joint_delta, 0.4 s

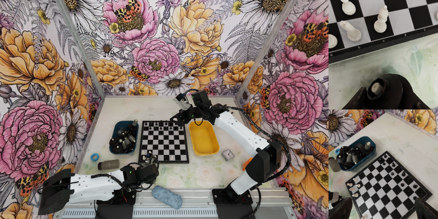R joints 31 93 88 -38 -24 -6, 352 -14 260, 36 68 -64, 78 -59 -20, 92. L joints -70 56 19 -29 -18 -52, 116 132 30, 42 -27 -87, -28 -95 16, 52. Camera -129 61 887, 64 -1 -77, 0 -100 1

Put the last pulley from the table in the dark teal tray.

R500500500500500500501 L491479528439493492459
